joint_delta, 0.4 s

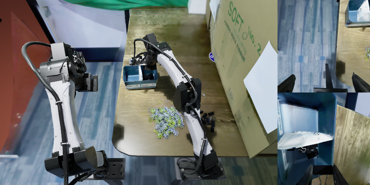R joints 24 142 145 -63 -1 -74, 541 15 152, 45 23 -86, 87 8 48, 31. L joints 13 76 99 -85 5 11, 267 280 321, 48 3 -88, 3 -100 -2, 92. Camera -149 42 866, 57 2 -82, 0 -100 -2

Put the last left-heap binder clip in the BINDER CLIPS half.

R496538524491503482485
